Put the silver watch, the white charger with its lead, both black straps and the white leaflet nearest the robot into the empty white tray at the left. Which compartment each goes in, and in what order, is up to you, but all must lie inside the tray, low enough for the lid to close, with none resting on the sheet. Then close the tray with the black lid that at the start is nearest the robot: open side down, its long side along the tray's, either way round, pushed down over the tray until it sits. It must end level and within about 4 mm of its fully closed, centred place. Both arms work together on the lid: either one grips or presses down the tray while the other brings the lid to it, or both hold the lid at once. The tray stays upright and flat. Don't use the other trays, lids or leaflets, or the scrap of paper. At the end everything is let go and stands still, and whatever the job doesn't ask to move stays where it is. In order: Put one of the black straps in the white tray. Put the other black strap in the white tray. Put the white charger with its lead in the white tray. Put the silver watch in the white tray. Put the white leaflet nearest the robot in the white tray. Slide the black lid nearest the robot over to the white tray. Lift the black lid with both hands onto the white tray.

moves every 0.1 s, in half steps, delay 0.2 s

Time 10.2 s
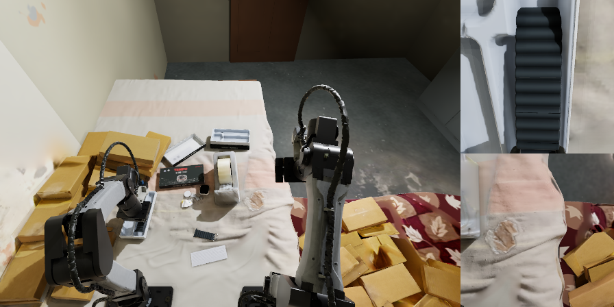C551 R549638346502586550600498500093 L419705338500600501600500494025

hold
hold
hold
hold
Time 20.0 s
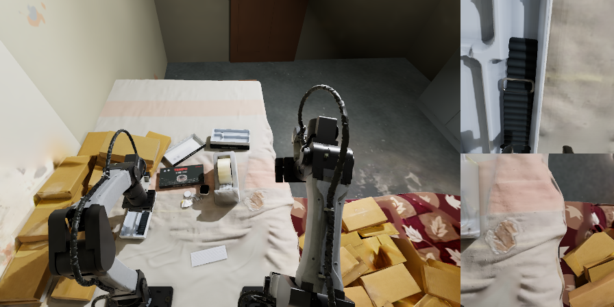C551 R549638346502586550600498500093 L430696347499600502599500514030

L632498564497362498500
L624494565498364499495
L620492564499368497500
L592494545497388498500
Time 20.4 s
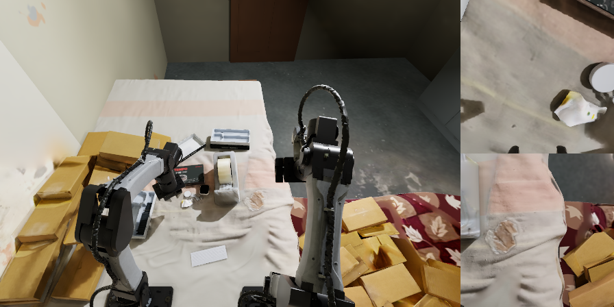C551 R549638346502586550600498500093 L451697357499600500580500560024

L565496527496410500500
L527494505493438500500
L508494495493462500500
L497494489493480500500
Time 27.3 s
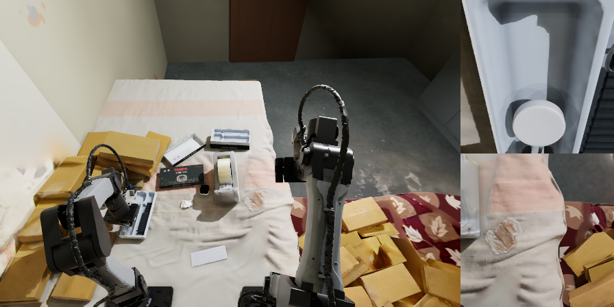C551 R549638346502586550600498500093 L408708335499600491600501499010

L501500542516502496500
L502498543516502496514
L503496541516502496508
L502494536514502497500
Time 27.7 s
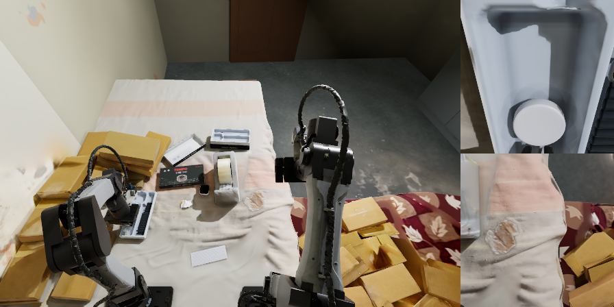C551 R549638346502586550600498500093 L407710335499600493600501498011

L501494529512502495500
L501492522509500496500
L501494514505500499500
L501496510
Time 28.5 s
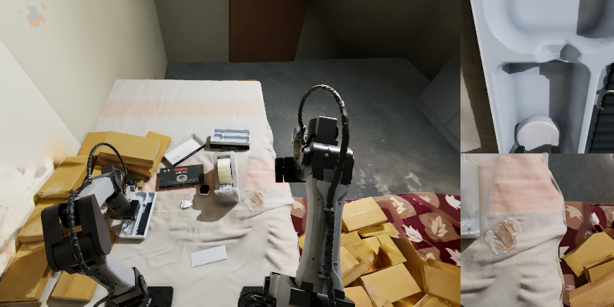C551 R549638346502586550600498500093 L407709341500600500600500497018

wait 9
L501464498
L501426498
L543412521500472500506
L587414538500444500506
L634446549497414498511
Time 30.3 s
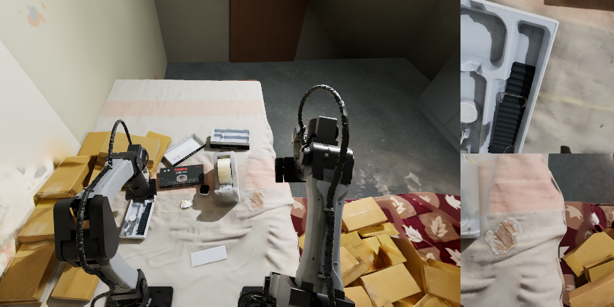C551 R549638346502586550600498500093 L429695353500600501596499528032

L650500568493362496508
L645500565493364496511
L639502559491368495508
L607502543490388497508
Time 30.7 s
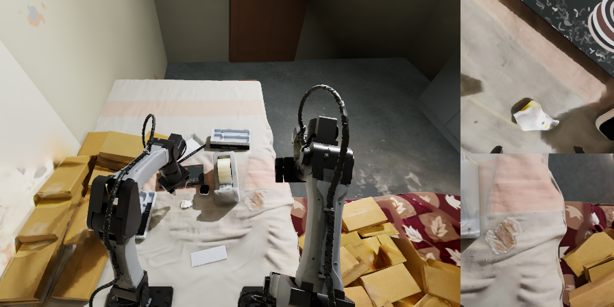C551 R549638346502586550600498500093 L460695367505600500559497581049

L580504529489406498500
L534504506488436500500
L506504494490460501500
L492504486490478501500
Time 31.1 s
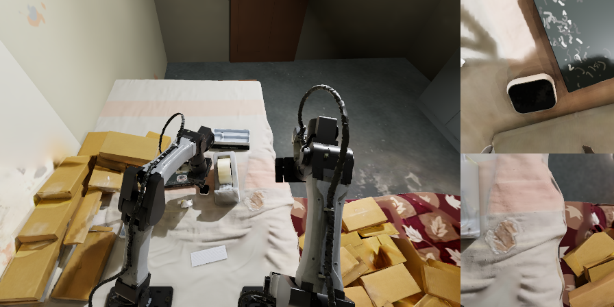C551 R549638346502586550600498500093 L477695375507600502521497598056

L491504488492488502500
L492504490495492501500
L492504493495494501500
L494504494
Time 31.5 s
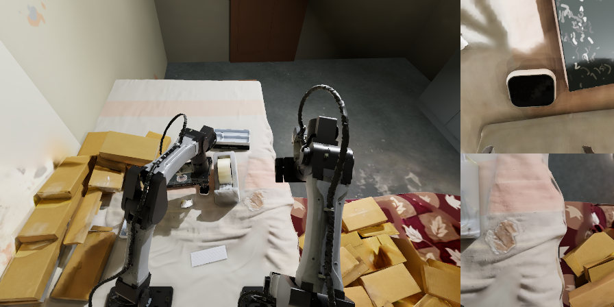C551 R549638346502586550600498500093 L477696374507600500509499600056

L494504494
L495504497
L496504500
L497504501
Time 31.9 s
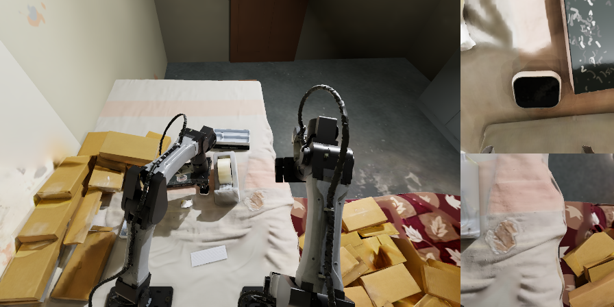C551 R549638346502586550600498500093 L477696374506600499507500600056

hold
hold
hold
hold
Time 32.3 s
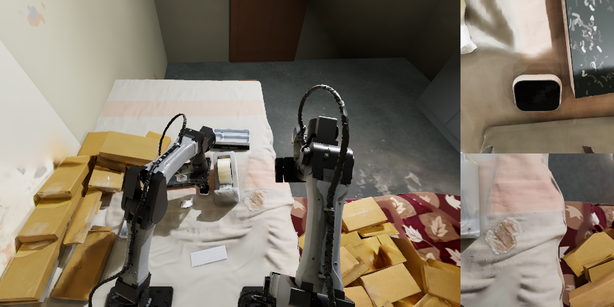C551 R549638346502586550600498500093 L476696374506600498507501600056

hold
L500528500
L498558499
L498576499
L500576504
L505556515507498497500
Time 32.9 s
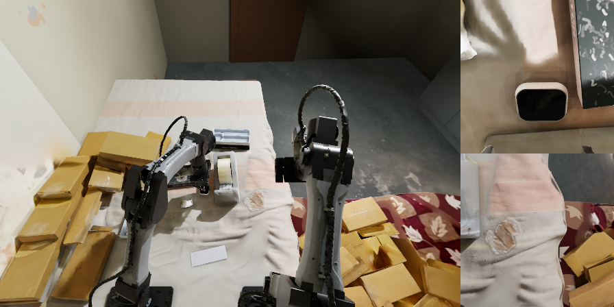C551 R549638346502586550600498500093 L475702372505600496507504600056

L506544517509498496500
L504526516509500496500
L505516512507500497500
L503508511
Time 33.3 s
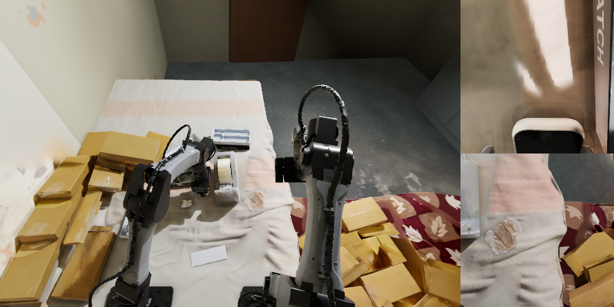C551 R549638346502586550600498500093 L476709372505600496507503600056

L501506505
L501506505503500499495
L500506504503500499495
L499506502503500499492
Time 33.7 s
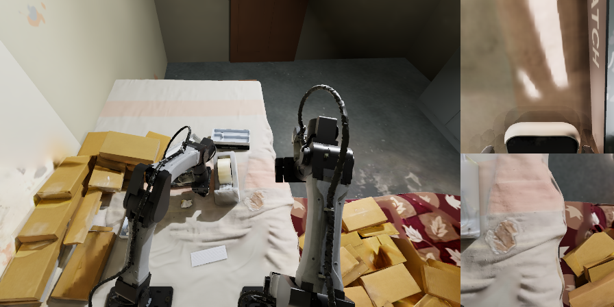C551 R549638346502586550600498500093 L476710373506600498507502600055

L498506499500500500492
L500502500500500500492
L501498503500500500492
L502498501500500500492
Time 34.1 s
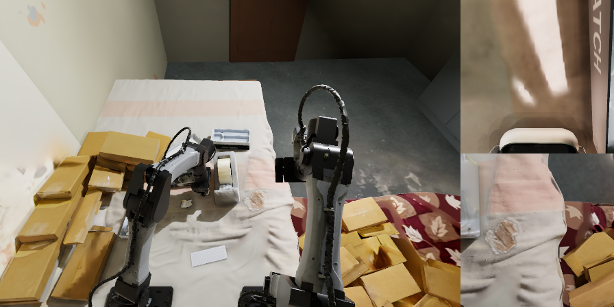C551 R549638346502586550600498500093 L476711373506600498507501600045

L502498501500500500495
L502498501500500500495
L502498501500500500506
hold
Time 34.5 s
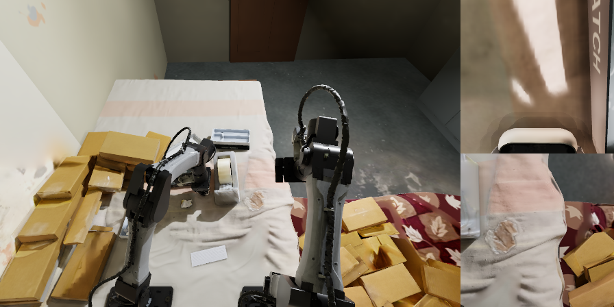C551 R549638346502586550600498500093 L476711373506600498507501600044

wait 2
L502462501
L500426500
L460406493502528501500
L417404479502554504500
L363428460503588507500
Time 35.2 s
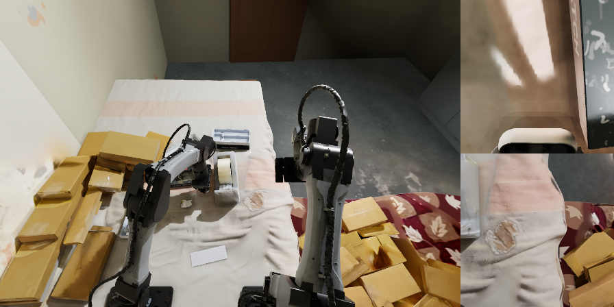C551 R549638346502586550600498500093 L476707375507600499508500600044

L333444456508612507500
L321464452509630508500
L326478460511642509500
L331482467513650510500
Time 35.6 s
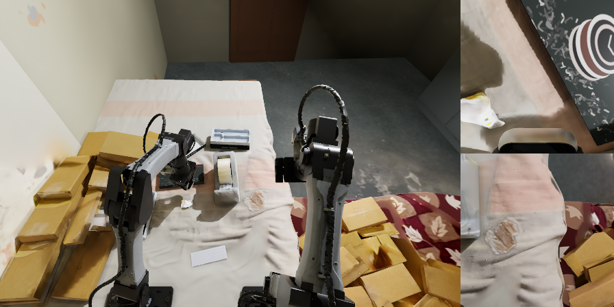C551 R549638346502586550600498500093 L456698371506600497541500591044

L332482473517654510500
L338484478520650510500
L343490479521646508500
L390510490518612508500
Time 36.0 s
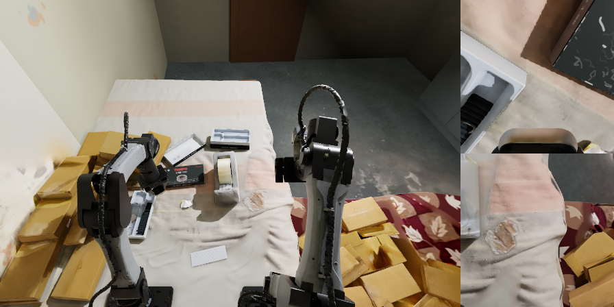C551 R549638346502586550600498500093 L428699365504600496586499552044

L440532499515580509500
L482522508514550508500
L501508514513532505500
L499494518513520505500
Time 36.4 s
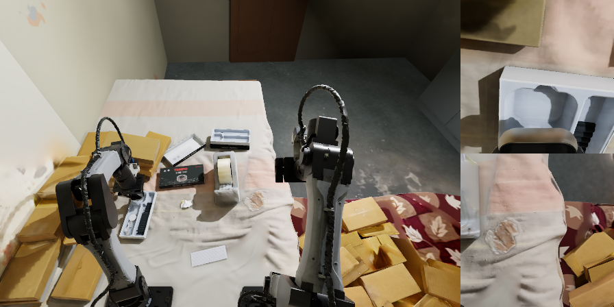C551 R549638346502586550600498500093 L410703361503600498600498509044

L499492513511512504500
L502492508510508503500
L501492505507506504500
L501490505507504504500
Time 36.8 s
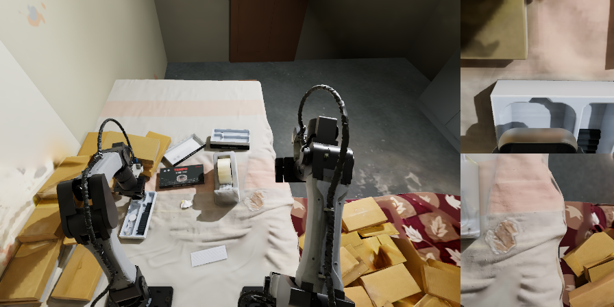C551 R549638346502586550600498500093 L410704362502600500600498500044

L500486507507504504500
L500486504505502503500
L499490502
hold
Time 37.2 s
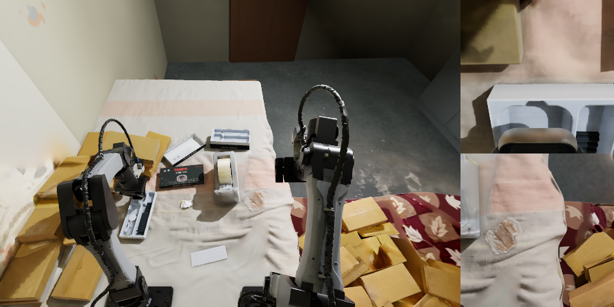C551 R549638346502586550600498500093 L411704363501600503600499497044

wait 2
L499510497
L498518496
L498524496
L498526499
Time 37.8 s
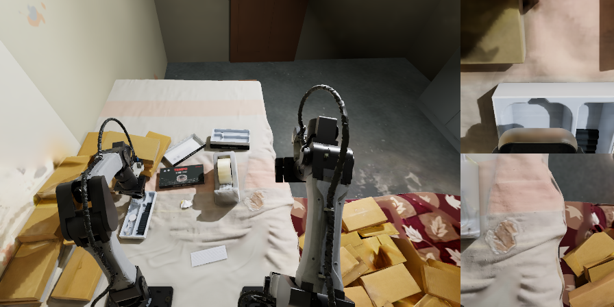C551 R549638346502586550600498500093 L410703363500600503600500497044

L499520502
L500516504
L498512503
L499512502
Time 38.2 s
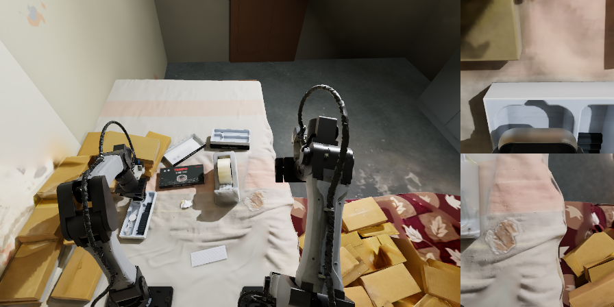C551 R549638346502586550600498500093 L411705362500600503600500497044

L498512499498500499514
L498512499497500498508
L501510498
L501510498
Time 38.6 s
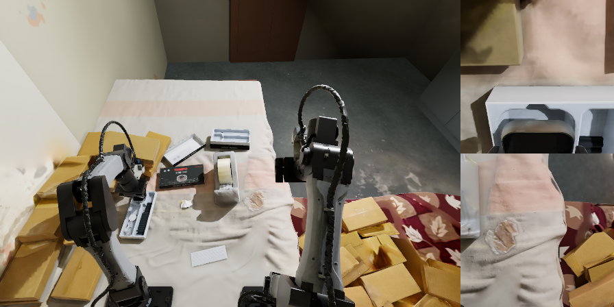C551 R549638346502586550600498500093 L410705363500600504600500497051

L503510499
L500508500
hold
hold
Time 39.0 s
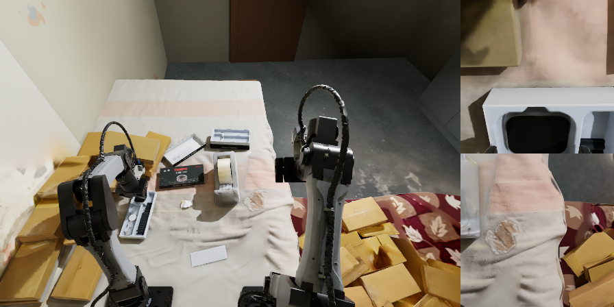C551 R549638346502586550600498500093 L410706362500600503600500497052

L500498504
L500498504
L500498504
L500498504
L500496504
L498496503
L499498502
hold
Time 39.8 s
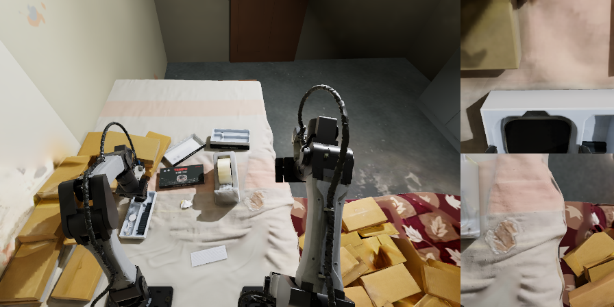C551 R549638346502586550600498500093 L410707363500600503600500497052

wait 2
L504466498
L505432496
L543426463500524500500
L579432426500544500500
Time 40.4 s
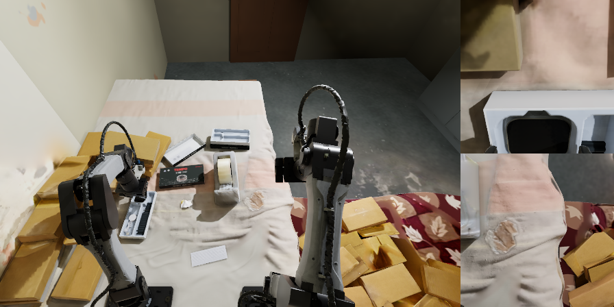C551 R549638346502586550600498500093 L410704364500600503600500497052

L617456386497566501500
L629476372495574501500
L624494374493578503500
L619500378493576503500
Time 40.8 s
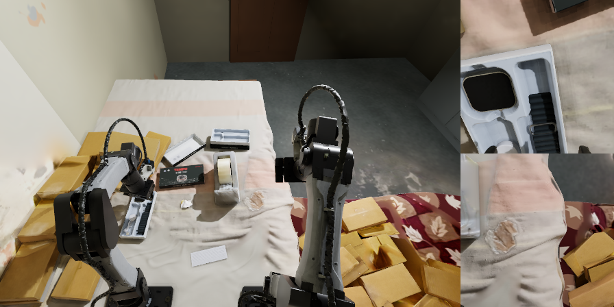C551 R549638346502586550600498500093 L423697355501600505597501474052

L615500380496576502500
L613500381496574502500
L611500380496572502500
L608504381495572504500
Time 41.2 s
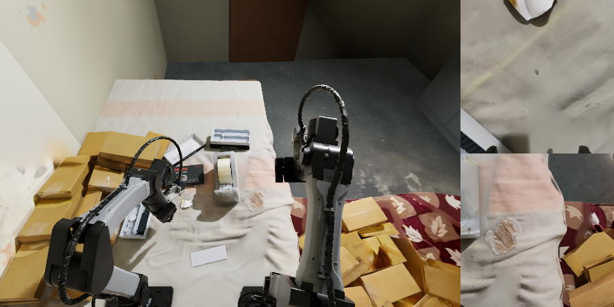C551 R549638346502586550600498500093 L446696336502600502576500435052

L602506384495566504504
L594506388495560504500
L568504413497544505500
L547504433497530505500
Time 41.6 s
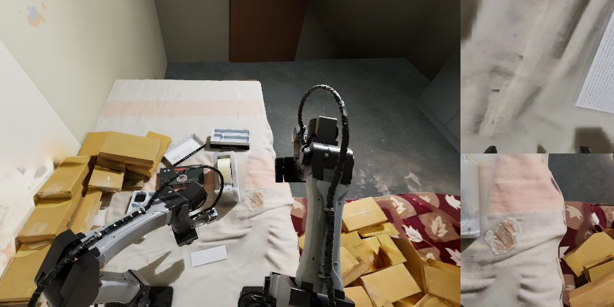C551 R549638346502586550600498500093 L468696318502600501538500408054

L516502465498510503500
L502502485
L495498497501494503500
L494498499501494503500
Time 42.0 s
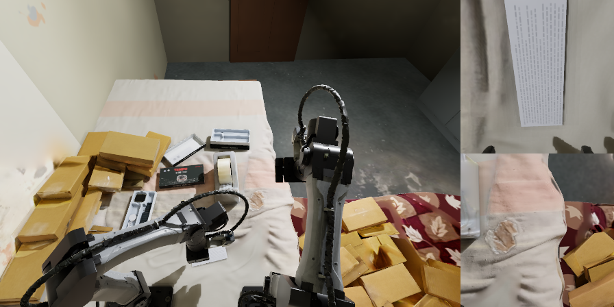C551 R549638346502586550600498500093 L477697308501600500518500402055

L494498499
L494498499
L495498497
L495498497
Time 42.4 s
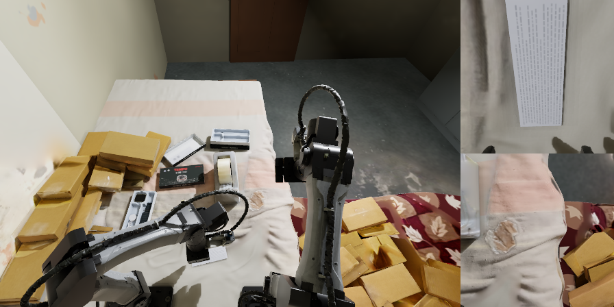C551 R549638346502586550600498500093 L477697308501600500520500402055

L495498497
L497498498
hold
hold
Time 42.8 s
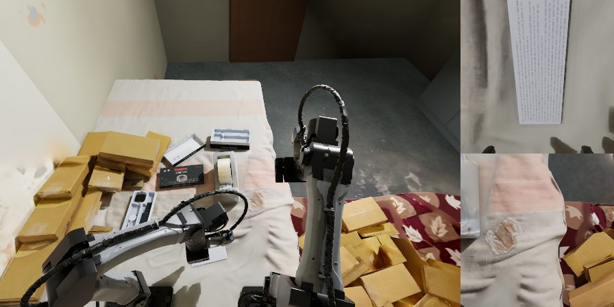C551 R549638346502586550600498500093 L476697308500600500521500402055

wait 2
L520516505
L540536507
L550556509501498498500
L555568514
L540562515503496495500
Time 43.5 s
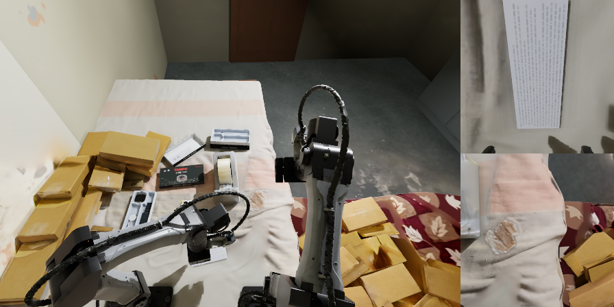C551 R549638346502586550600498500093 L478700307498600499521499402055

L524558510501496494500
L511550504
L506546501
L506534501
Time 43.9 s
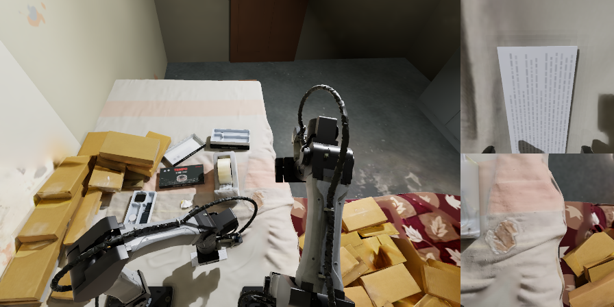C551 R549638346502586550600498500093 L483707309500600500522500402055

L503526499
L501520498
L499518497
L496518495498500503495
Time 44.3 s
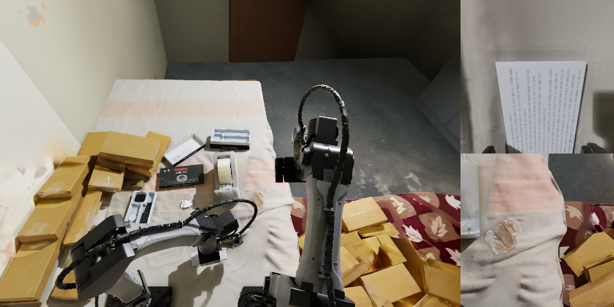C551 R549638346502586550600498500093 L485710310501600501522501402055

L496518495498500503495
L496516495498500503492
L497510498499500502492
L500504500500500500492
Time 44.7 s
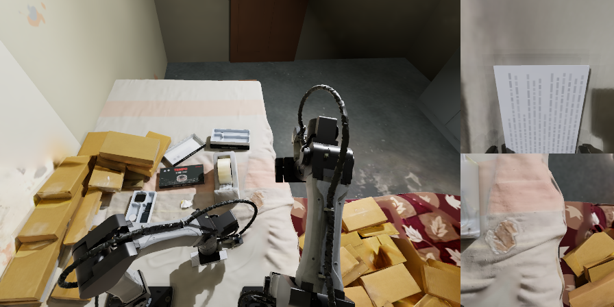C551 R549638346502586550600498500093 L484712309500600500522500403050

L500502500500500500492
L498502499500500500494
hold
hold
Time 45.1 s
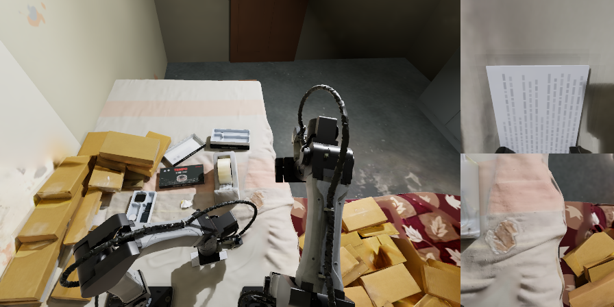C551 R549638346502586550600498500093 L484712309500600499522499403040

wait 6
L498468499
L498434499
L488394509500494500500
L481360521502486497500
L434386545502464497500
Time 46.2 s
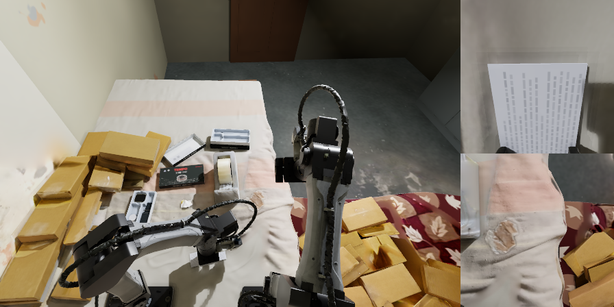C551 R549638346502586550600498500093 L483710308499600498522499403039

L383428561499442502500
L349466566494428506500
L347484562494428506500
L355486565496430502500
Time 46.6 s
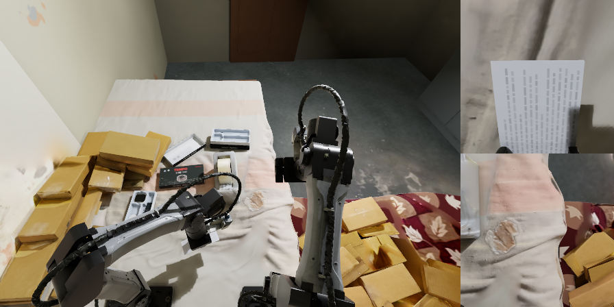C551 R549638346502586550600498500093 L474695318502600501544500410039

L360486571500432500500
L363484574500434500500
L367484579501436498500
L368482589503436499500
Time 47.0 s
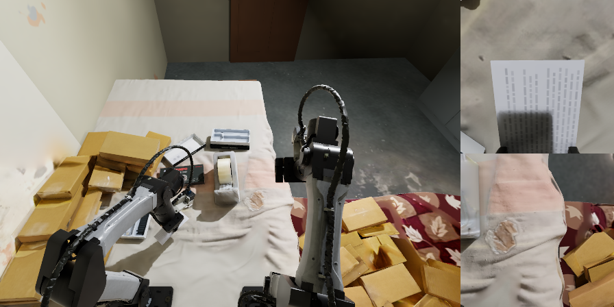C551 R549638346502586550600498500093 L448695330500600499580499440039

L369480592504436500500
L377488590506440501500
L383498584506440501500
L424518557506460501500
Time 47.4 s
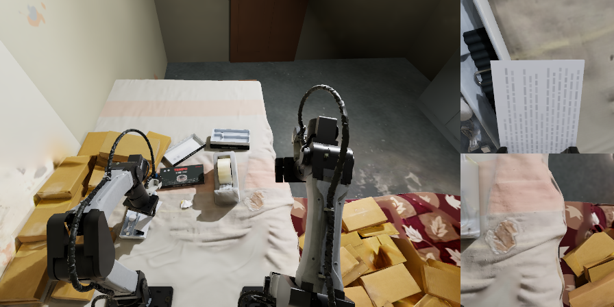C551 R549638346502586550600498500093 L425696342501600497597498475039

L460534537506478501500
L488532521506492501500
L496530514506496501500
L496528514
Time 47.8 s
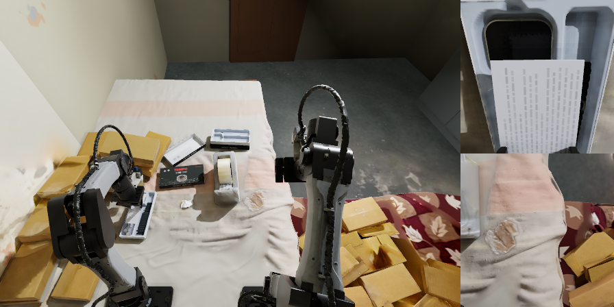C551 R549638346502586550600498500093 L413701349500600497600499496039

L498526515
L498516515
L498506515
L496498514
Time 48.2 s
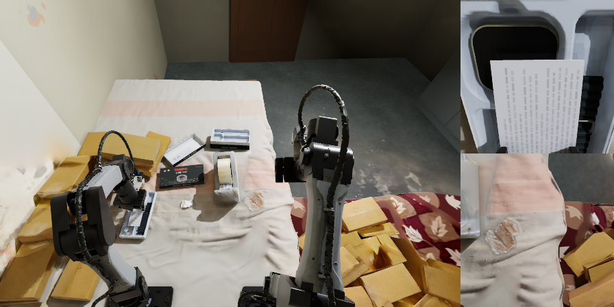C551 R549638346502586550600498500093 L413706349500600498600500497039

L497496512
L499494509503500499512
L500494507501500498512
L499494506501500498507
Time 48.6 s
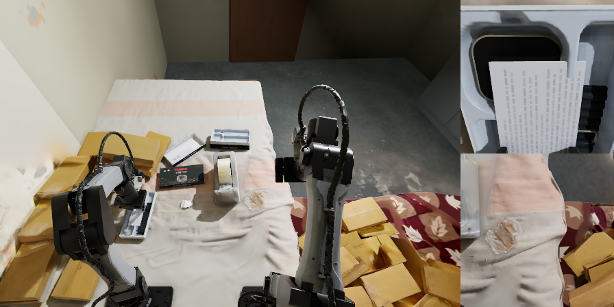C551 R549638346502586550600498500093 L413707350500600499600500497043

L499494506
L500494507
L500492507
L501494505
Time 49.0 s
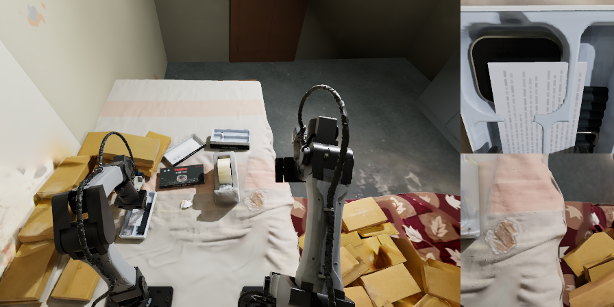C551 R549638346502586550600498500093 L412707350500600499600500497050

L502498501
L502500497
L502502497
hold
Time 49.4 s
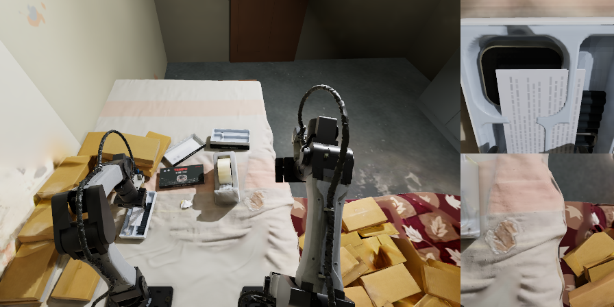C551 R549638346502586550600498500093 L412706351500600500600500497050

hold
hold
R468518502500502500495 L503472502
R434536505500502500495 L507444504
R391560507503506499492 L525434520503498495495
